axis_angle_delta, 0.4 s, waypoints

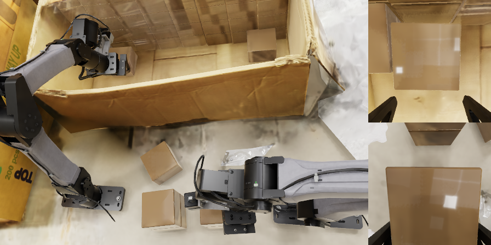R -10 -110 105, -4 33 -94, 99 14 1, 91. L 414 294 74, 35 0 -94, 0 -100 0, 92. Camera -115 -204 853, 38 27 -88, 10 -96 -25

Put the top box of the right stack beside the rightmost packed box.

right gripper: 9.2
left position: -1.1 0.0 0.3; rotation: -0.10 0.98 0.17 1.8; gripper: 9.2
